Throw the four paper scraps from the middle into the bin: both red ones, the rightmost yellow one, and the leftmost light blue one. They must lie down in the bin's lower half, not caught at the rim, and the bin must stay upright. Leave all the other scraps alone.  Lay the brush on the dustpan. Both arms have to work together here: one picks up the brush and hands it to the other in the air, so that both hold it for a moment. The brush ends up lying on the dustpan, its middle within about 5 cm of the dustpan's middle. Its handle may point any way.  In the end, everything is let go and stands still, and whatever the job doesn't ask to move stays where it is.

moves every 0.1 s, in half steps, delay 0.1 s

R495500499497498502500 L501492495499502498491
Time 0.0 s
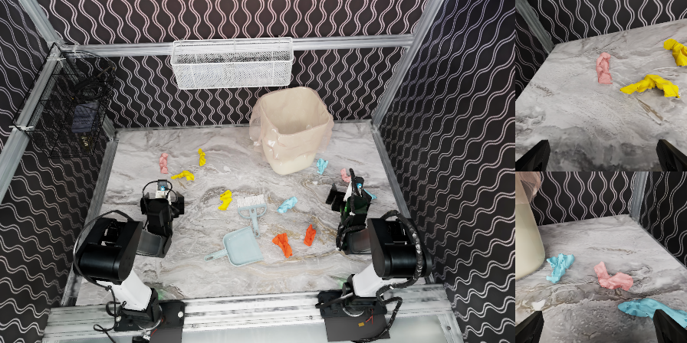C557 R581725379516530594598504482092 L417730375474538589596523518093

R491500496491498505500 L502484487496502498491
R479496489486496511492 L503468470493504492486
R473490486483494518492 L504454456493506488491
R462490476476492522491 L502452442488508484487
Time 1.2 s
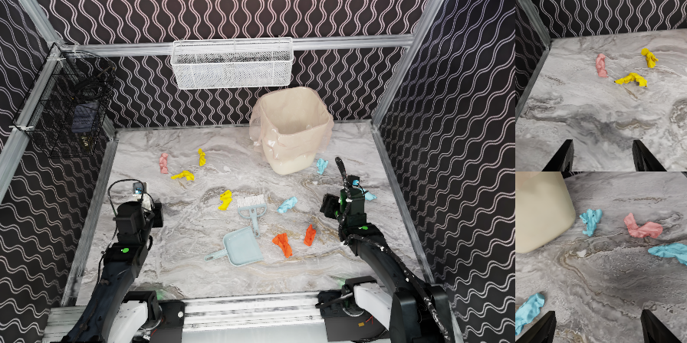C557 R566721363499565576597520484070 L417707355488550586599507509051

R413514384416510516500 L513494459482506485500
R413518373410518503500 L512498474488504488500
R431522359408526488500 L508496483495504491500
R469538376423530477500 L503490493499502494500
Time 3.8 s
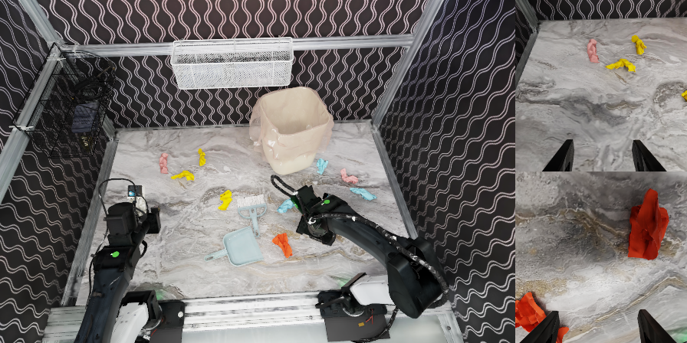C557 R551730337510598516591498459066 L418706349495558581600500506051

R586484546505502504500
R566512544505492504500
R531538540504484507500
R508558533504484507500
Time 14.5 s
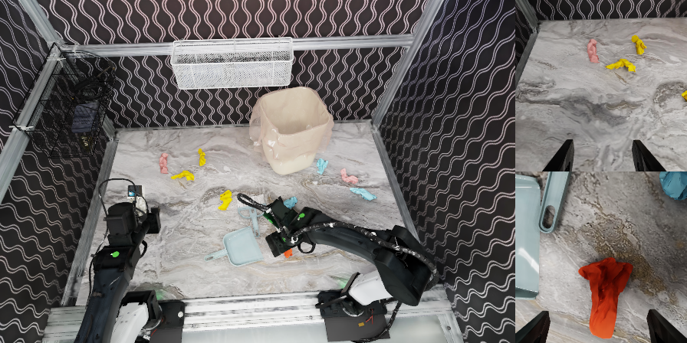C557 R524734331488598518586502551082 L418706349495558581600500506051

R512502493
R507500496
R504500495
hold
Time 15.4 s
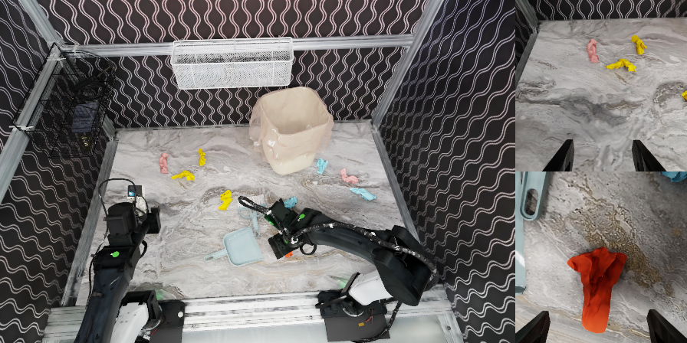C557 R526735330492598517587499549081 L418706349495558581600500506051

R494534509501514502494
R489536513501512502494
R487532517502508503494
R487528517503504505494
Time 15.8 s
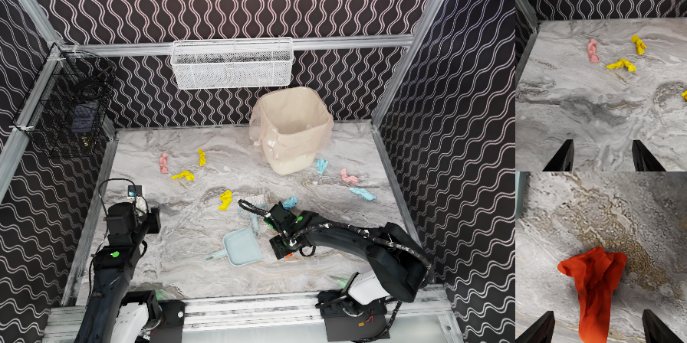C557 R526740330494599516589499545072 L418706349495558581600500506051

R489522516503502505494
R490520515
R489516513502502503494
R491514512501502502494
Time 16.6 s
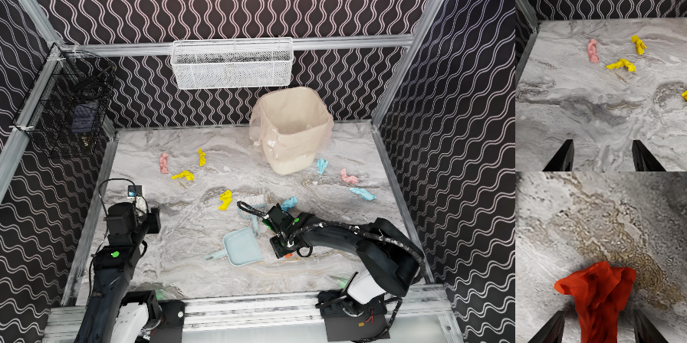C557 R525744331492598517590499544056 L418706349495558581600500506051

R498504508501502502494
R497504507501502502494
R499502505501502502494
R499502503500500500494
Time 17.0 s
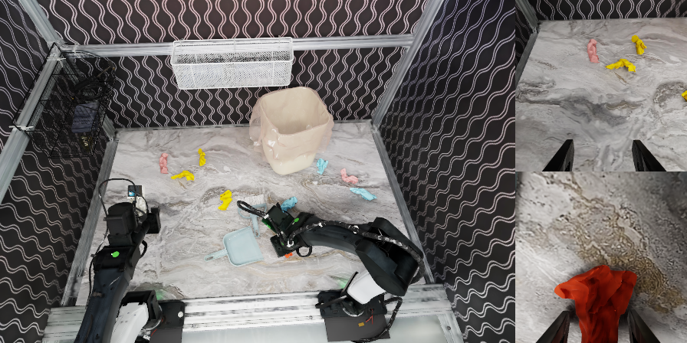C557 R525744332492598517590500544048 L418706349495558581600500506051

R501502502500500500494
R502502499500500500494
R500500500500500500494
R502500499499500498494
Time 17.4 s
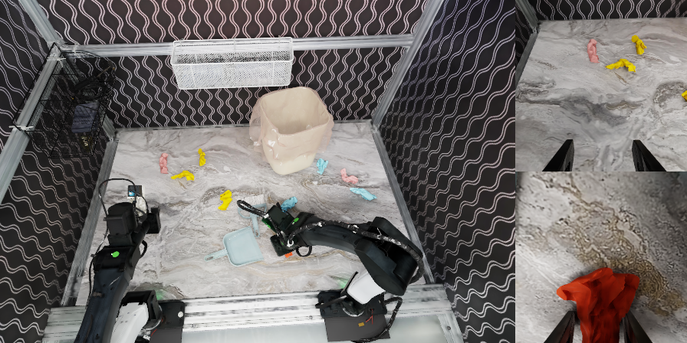C557 R524744332492598518590500543039 L418706349495558581600500506051

R502500499499500498494
R502500499499500498494
R502500499499500498495
R502480499500500500495
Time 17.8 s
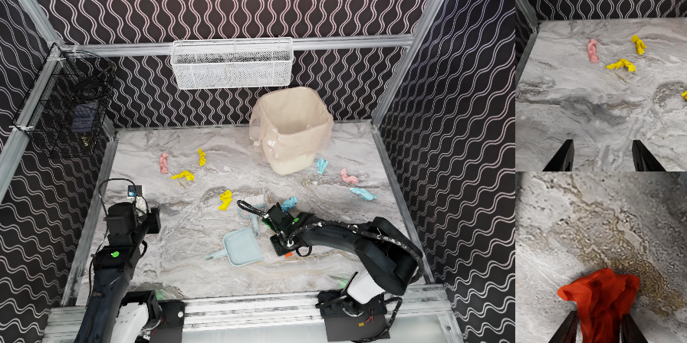C557 R524744332491598518590500543036 L418706349495558581600500506051

R502458499500500500507
R496414509502502503500
R487372524508502509500
R479336550513506518500
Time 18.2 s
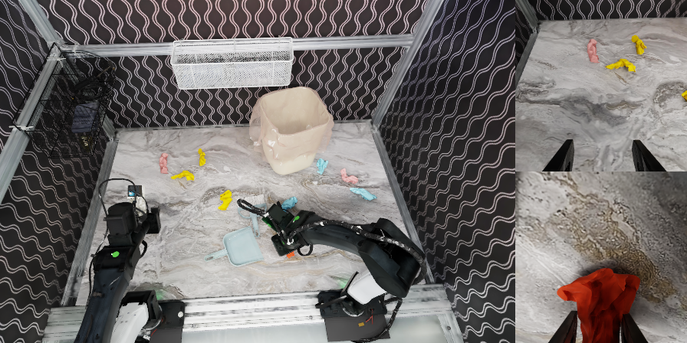C557 R525740332493598517590499543036 L418706349495558581600500506051

R488326557516506518500
R503328559515506517500
R513334555515504517500
R522332555518502517500
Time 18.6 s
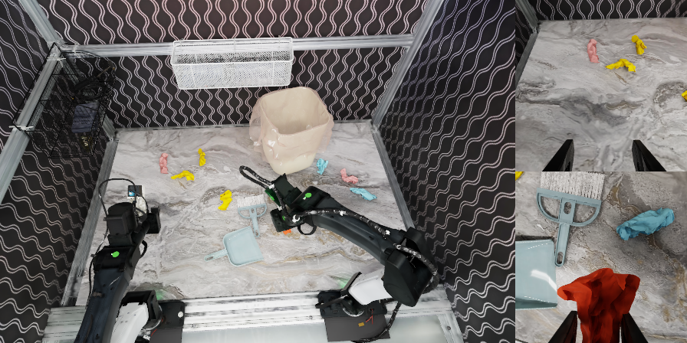C557 R522714344484595527593505537036 L418706349495558581600500506051

R525332553521502520500
R514332562524500520500
R500334570526500519500
R493342584529500520500
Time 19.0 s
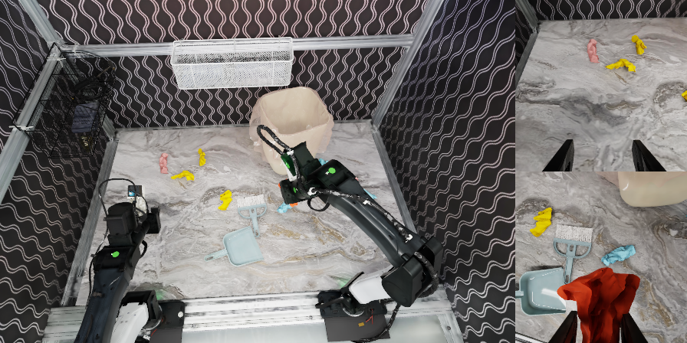C557 R526689356478589540594509532035 L418706349495558581600500506051

R492358594528500518500
R503378608532502518500
R508382621538504519500
R511406638542504519500
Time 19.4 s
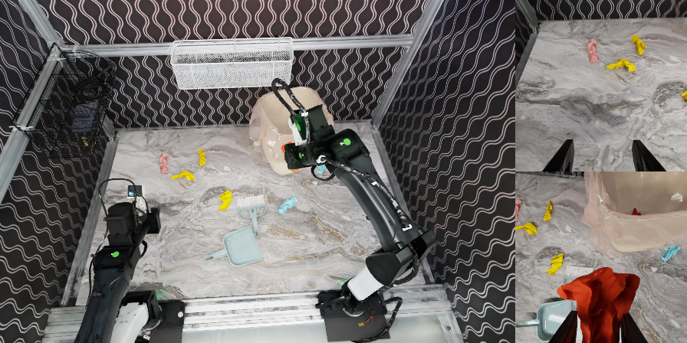C557 R527668373473580553595513528035 L418706349495558581600500506051

R510418655547502520500
R502444672550502517500
R492456680551502514500
R488476673543500509500
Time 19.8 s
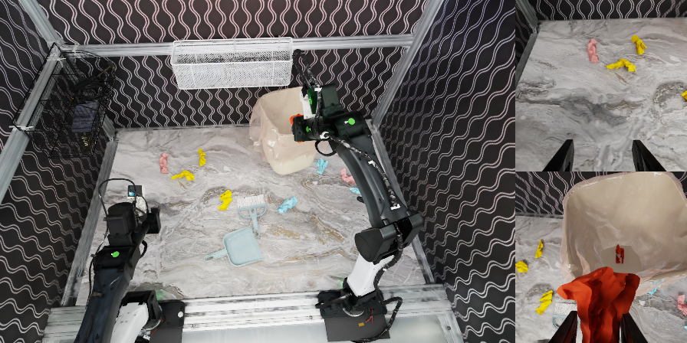C557 R532665396475572565597514522035 L418706349495558581600500506051

R489492663536502506500
R491502627524500502500
R495510596515500498500
R495496564511500498500
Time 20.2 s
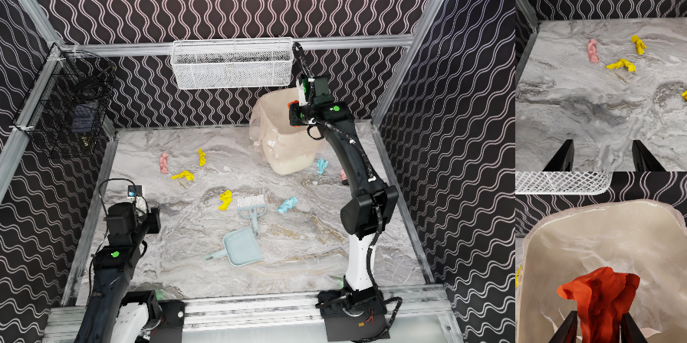C557 R533675419478569569597511520035 L418706349495558581600500506051

R494486544509500499500
R496474524510498501540
R498468513510498501540
R500466507512498500526
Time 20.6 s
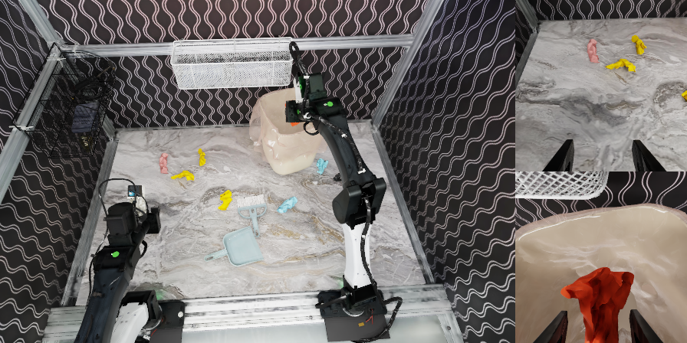C557 R532680425479570568598510519063 L418706349495558581600500506051

R498464508513498502500
R496464509513498502500
R496464509513498502500
R496464509513498502500
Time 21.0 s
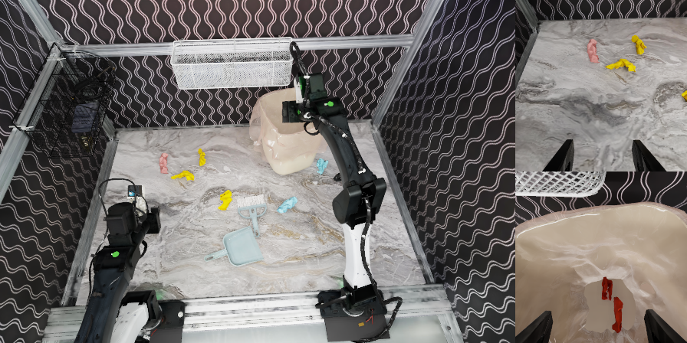C557 R532679425480570568598510519077 L418706349495558581600500506051

R495472508511498503500
R497482507508498502500
R498488504
R498490501
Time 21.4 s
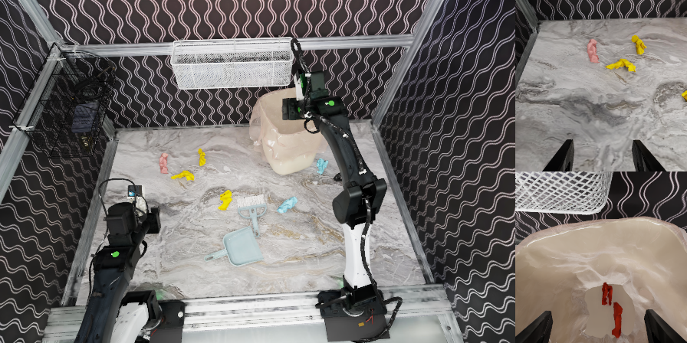C557 R532676427479567571597509520077 L418706349495558581600500506051

R499494498
R501496497
R501498497
R500498496
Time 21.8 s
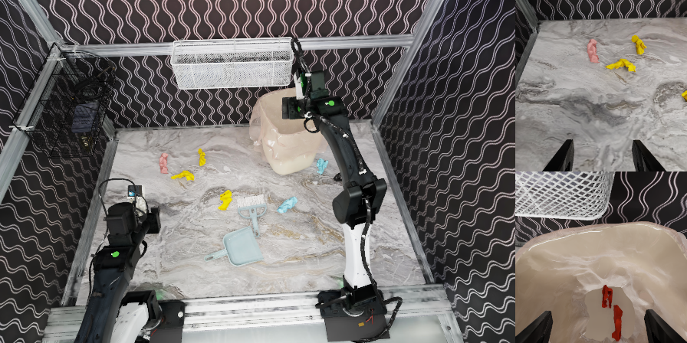C557 R532676427479566572597509521077 L418706349495558581600500506051

R500498496
R500498496
R500498496
R500496496
R501496497
R501494497
R501494497
R503486477496504505500
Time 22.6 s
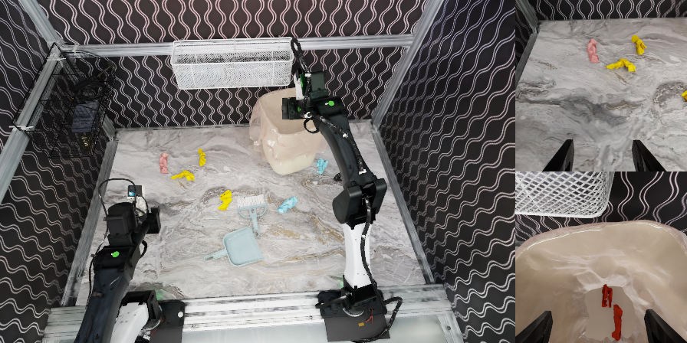C557 R532676427479566572597509521077 L418706349495558581600500506051

R503482458492508507500
R507472416484514512495
R511464383478520518495
R504456352473524521495
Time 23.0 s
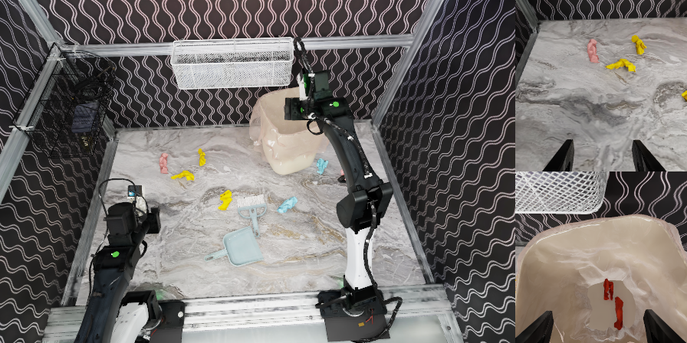C557 R534672420479567571598513517074 L418706349495558581600500506051

R497452338470528523500
R495472330461536524500
R496500324451542523500
R497564333436554518495
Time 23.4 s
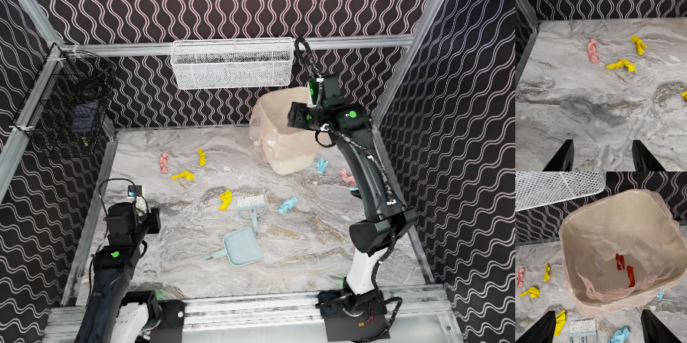C557 R533657395477569568596528504071 L418706349495558581600500506051

R498612342427562514495
R499664379424568506494
R500690411429568499500
R493696450441566491495
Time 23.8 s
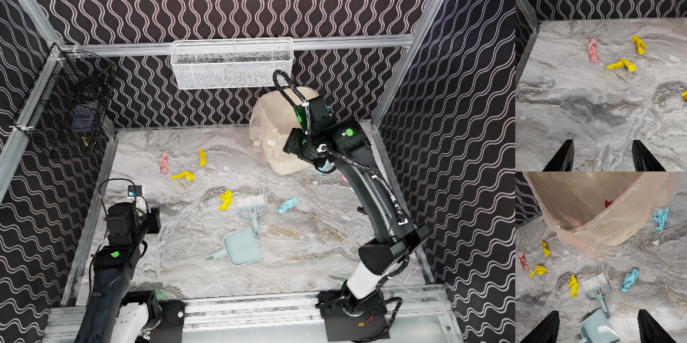C557 R530670372485586550590532472065 L418706349495558581600500506051

R484692474451562488500
R473684498462558483500
R467692511465554481500
R476694510468550478500
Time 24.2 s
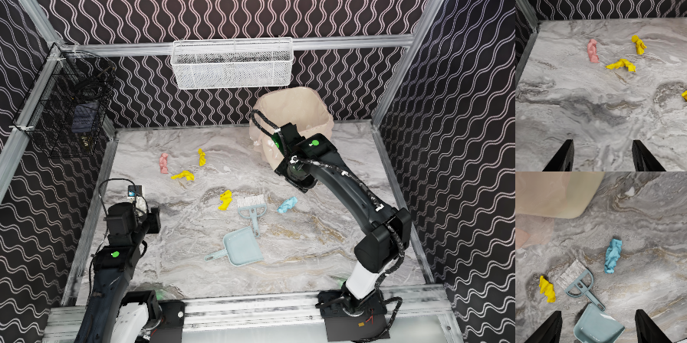C557 R528697366499596529579518442061 L418706349495558581600500506051

R488690503472544477500
R504664500481534481500
R515642498487524482500
R519608500492514486500
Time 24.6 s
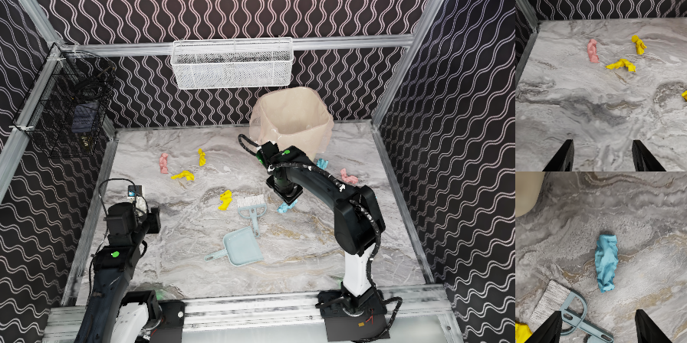C557 R525723367510598516567505426061 L418706349495558581600500506051

R519584505494510487500
R519560500493506488500
R520546495492504486500
R523540488489504486500
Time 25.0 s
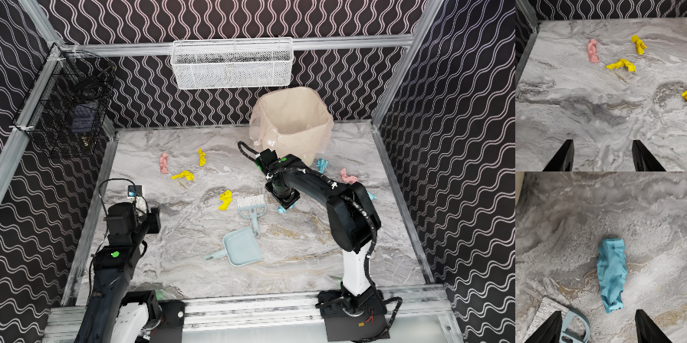C557 R524731369509598518565508424061 L418706349495558581600500506051

R526540484486504485500
R526540482485502483500
R528538481485502483500
R524534481486502485500
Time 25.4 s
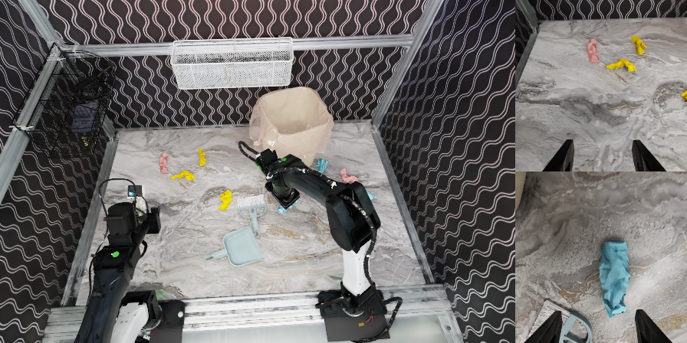C557 R524732370510598518564507424061 L418706349495558581600500506051

R518520484488502488500
R512508488493502492500
R508500493
R502496499
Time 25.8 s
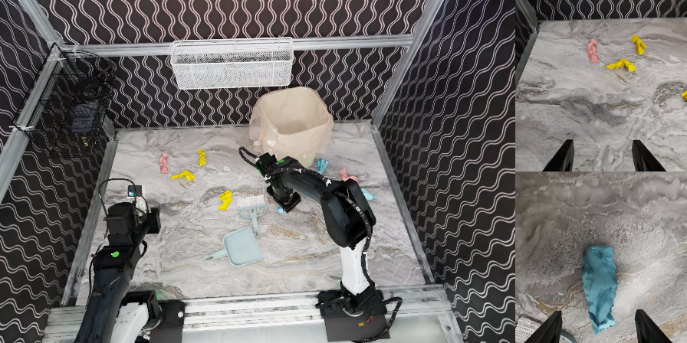C557 R527736368516598513564500423061 L418706349495558581600500506051

R498496501
R498496501
R497496502
R497496502
